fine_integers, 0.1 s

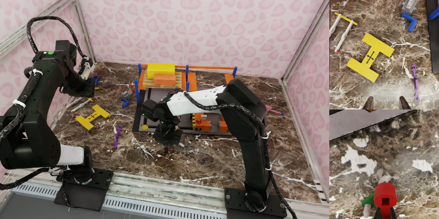R 172 15 32, 4 -3 -100, -22 -98 3, 8. L 240 342 209, 42 0 -91, 0 -100 0, 30. Camera -278 -32 746, 67 10 -74, 15 -99 0
17167,1469,3215,30914,-3412,602,785,23973,34215,20868,30667,-16,6809,2966

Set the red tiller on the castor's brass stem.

19616,-119,6614,31237,-3744,47,0,23991,34219,20886,30665,-17,6821,2934
